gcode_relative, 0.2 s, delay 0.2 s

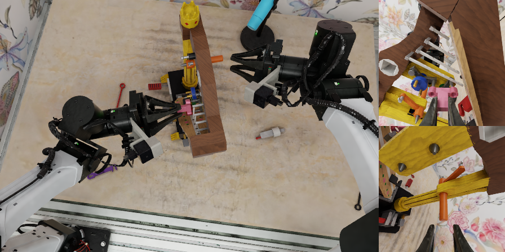R 448 -61 246, 14 97 -22, 45 13 89, 23. L 326 55 234, 32 -95 0, -48 -16 -86, 13. Camera 159 1 764, 25 4 -97, 13 -99 -1

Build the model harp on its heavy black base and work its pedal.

T1 G91 G1 X0.0 Y0.0 Z0.0 A0.0 B0.0 C0.0 S22.7
T2 G91 G1 X0.8 Y-3.0 Z0.5 A0.0 B0.0 C0.0 S0.0
